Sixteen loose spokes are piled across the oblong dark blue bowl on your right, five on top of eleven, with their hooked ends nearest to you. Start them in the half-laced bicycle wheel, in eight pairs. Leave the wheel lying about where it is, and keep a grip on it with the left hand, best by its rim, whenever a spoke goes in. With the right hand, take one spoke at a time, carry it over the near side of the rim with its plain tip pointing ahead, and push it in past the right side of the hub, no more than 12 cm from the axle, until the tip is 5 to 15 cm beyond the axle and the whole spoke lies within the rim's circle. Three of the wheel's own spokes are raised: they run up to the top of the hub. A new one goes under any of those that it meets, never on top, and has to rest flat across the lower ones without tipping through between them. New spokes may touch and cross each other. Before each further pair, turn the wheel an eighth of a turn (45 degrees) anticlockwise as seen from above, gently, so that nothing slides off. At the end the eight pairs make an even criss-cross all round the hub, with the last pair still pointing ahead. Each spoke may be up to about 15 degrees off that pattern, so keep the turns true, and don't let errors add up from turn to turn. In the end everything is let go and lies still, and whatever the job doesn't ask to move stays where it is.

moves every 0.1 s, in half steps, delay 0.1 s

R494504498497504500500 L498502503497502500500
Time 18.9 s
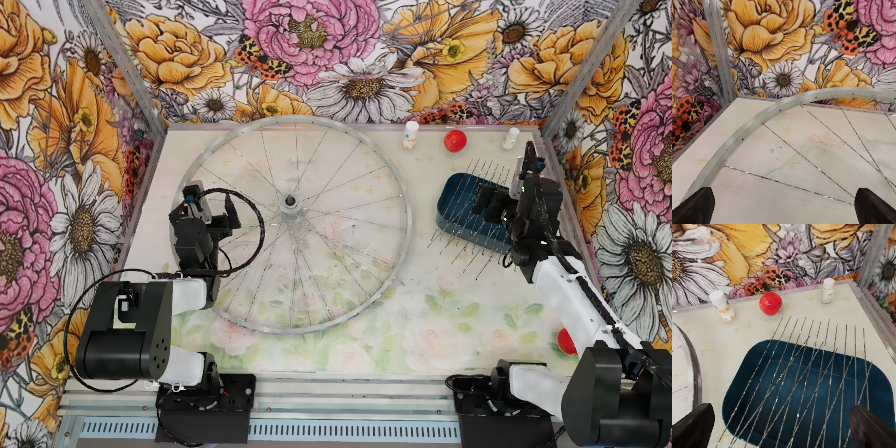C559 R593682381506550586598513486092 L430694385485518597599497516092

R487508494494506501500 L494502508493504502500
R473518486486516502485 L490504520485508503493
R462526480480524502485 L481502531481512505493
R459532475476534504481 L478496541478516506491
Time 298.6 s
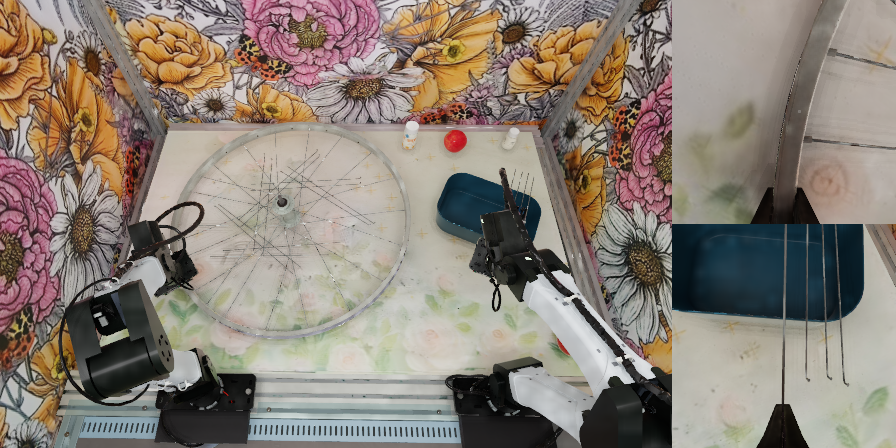C559 R588702351522584550593498462001 L410728352489592537585490551012

R450506483502492497500
R453510479501496496500
R451512474501498496500
R460514476
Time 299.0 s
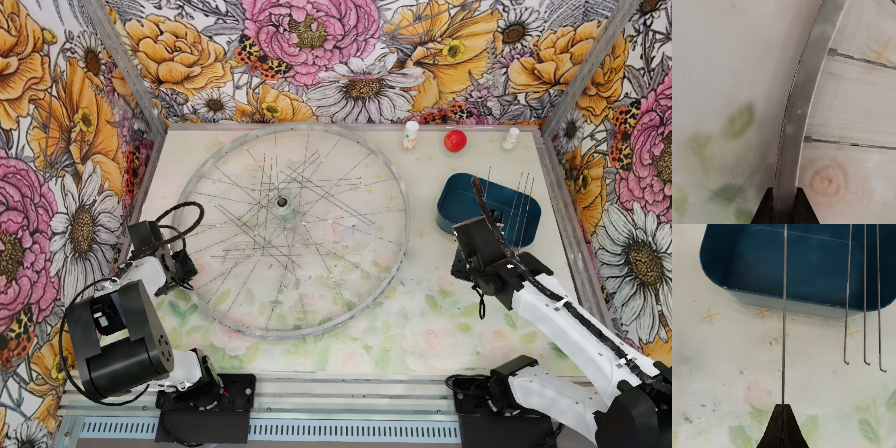C559 R577702349518582554596498471001 L410728352489592537585490551012

R454516474498496496500
R451518474499498494500
R457516477498496493500
R452512477499496494500
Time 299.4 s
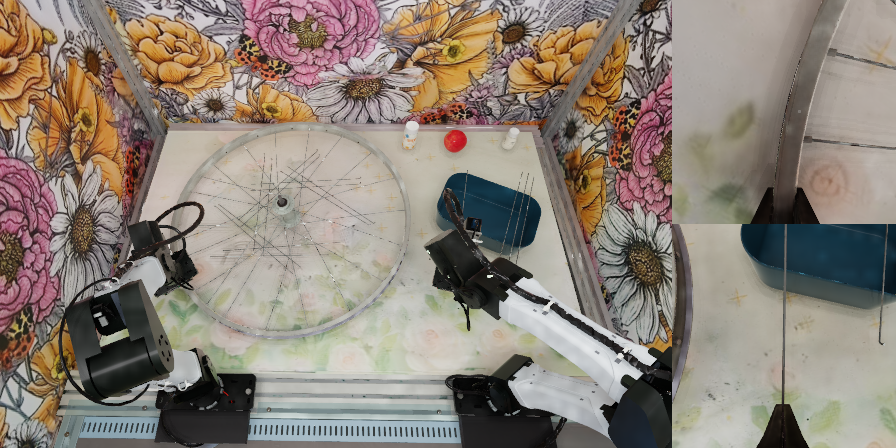C559 R567703344515582556597497478001 L410728352489592537585490551012

R449508478502498494500
R453508479502496494500
R449510475502496494500
R450512473503496492500
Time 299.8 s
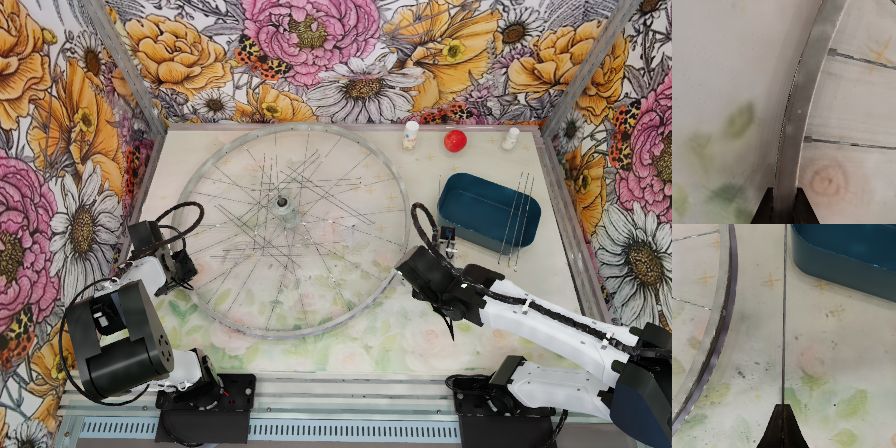C559 R556704341512581557599496484001 L410728352489592537585490551012

R447510474502496491500
R441510471502494491500
R442510470503496492500
R438510466503494492500
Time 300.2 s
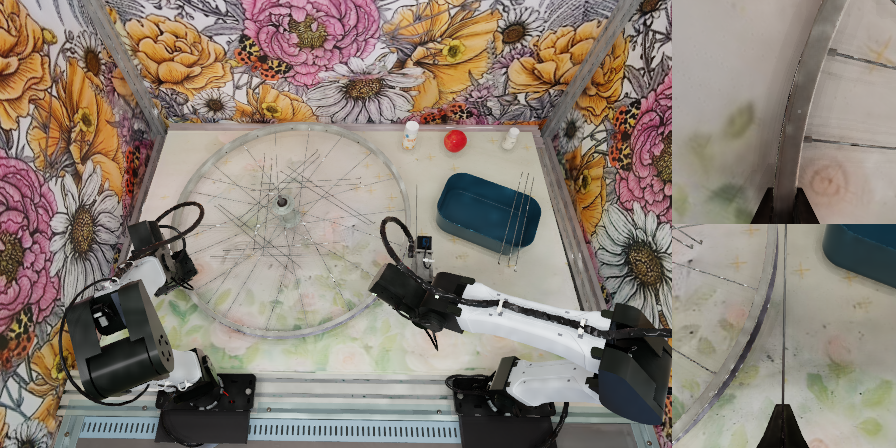C559 R544705336509580559599495491001 L410728352489592537585490551012

R460510476503498492500
R462510478502498491500
R457512474503498490500
R442514467504494488500
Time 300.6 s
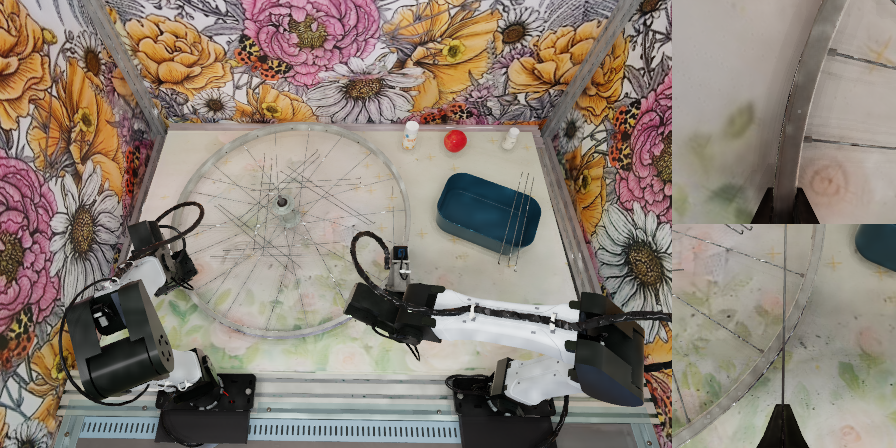C559 R533705331506580560600495496001 L410728352489592537585490551012

R461514475503496490500
R467514477503500490500
R464512474503500490500
R446514468504498488500
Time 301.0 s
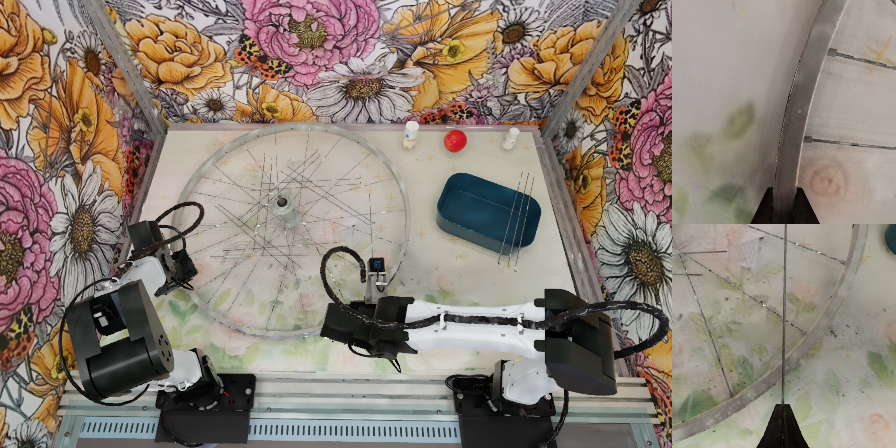C559 R523706326504579561600495500001 L410728352489592537585490551012

R461516472501498488500
R465516473501502488500
R465516473503504487500
R461516469503504487500
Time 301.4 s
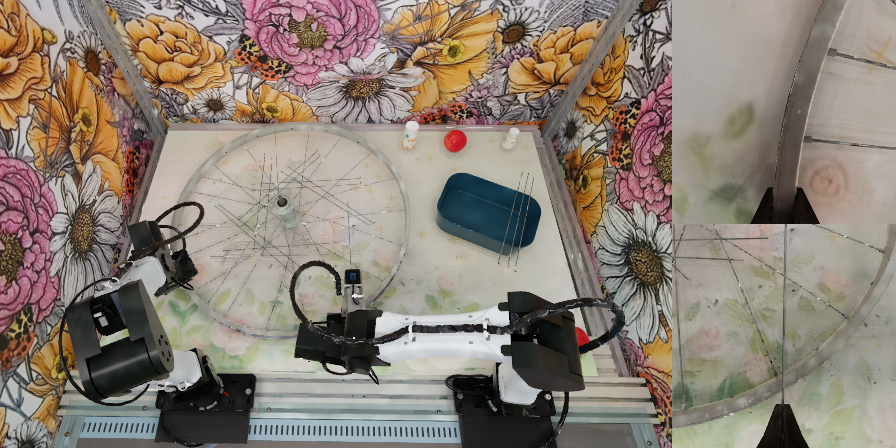C559 R511706321502579561600495503001 L410728352489592537585490551012

R456518463503504487500
R460518463503504487500
R473516473504506485500
R472520471504504485500
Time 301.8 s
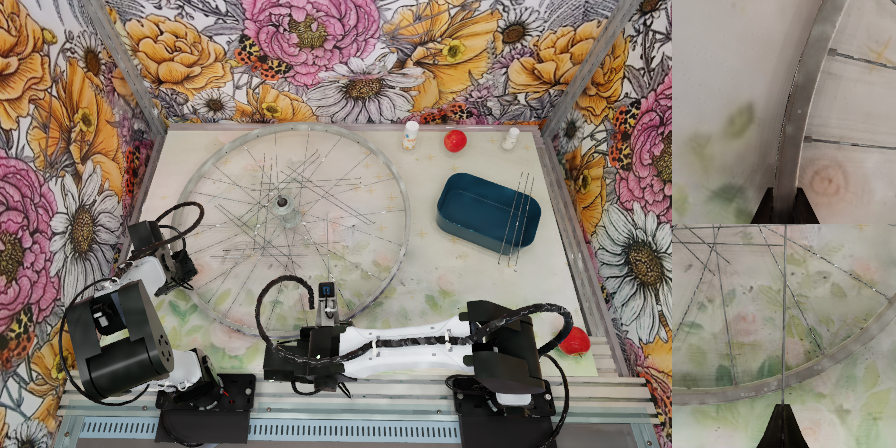C559 R499707314501579561600497503001 L410728352489592537585490551012

R471522469504504482500
R483522476504504482500
R480526477504504482500
R483528476505504481500
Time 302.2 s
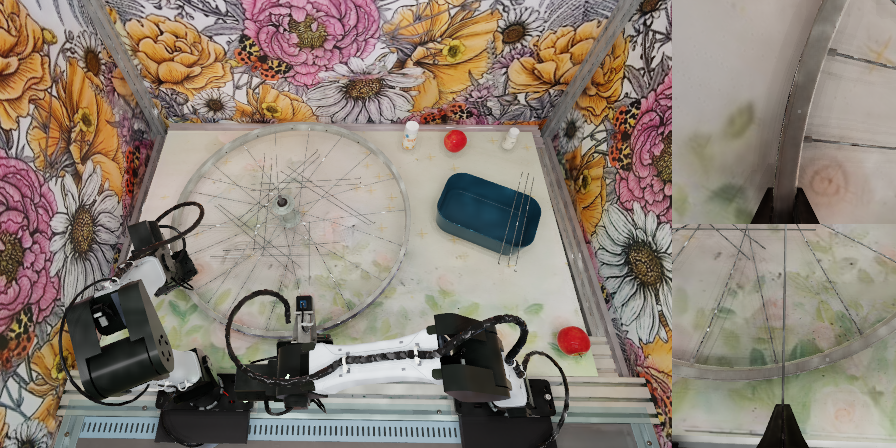C559 R489708309500579561600497503001 L410728352489592537585490551012

R489524504504502482500
R504522534504502482500
R526516571505502481500
R525514594506502482500
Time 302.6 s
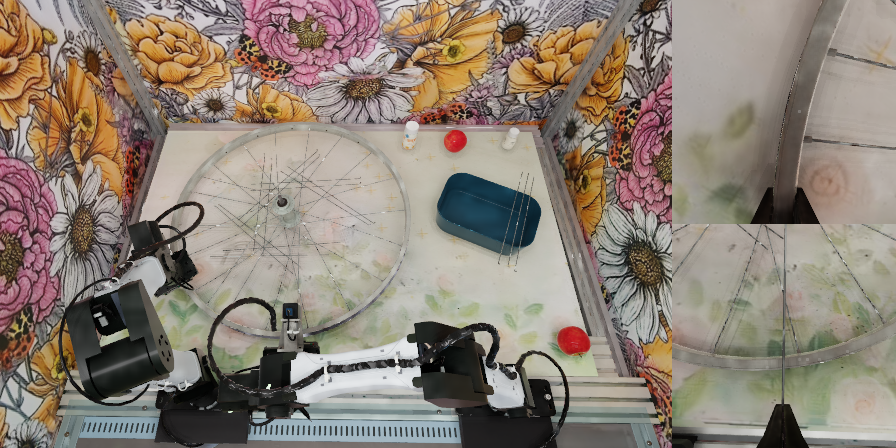C559 R484709307501579561600497502001 L410728352489592537585490551012

R521514606505500484500
R520514582507496485500
R518520578505494484500
R518524580505492484500
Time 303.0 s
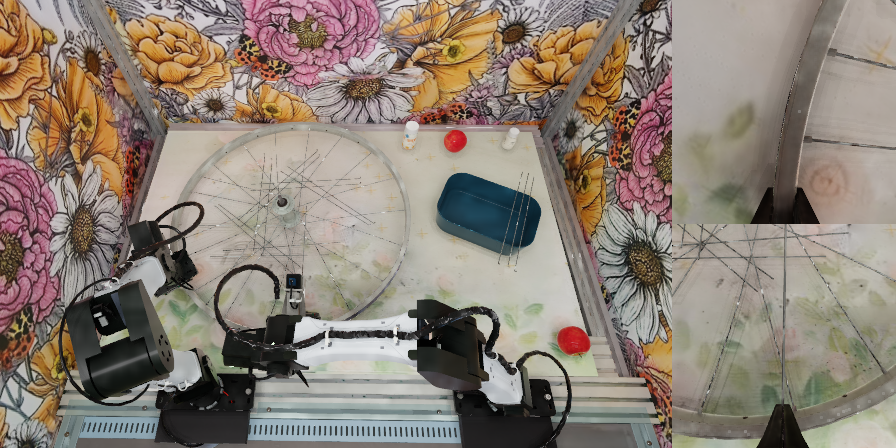C559 R485709321504579562600496498001 L410728352489592537585490551012

R517524592504494485500
R520524574504496485500
R519530576501496486500
R517536569501494486500
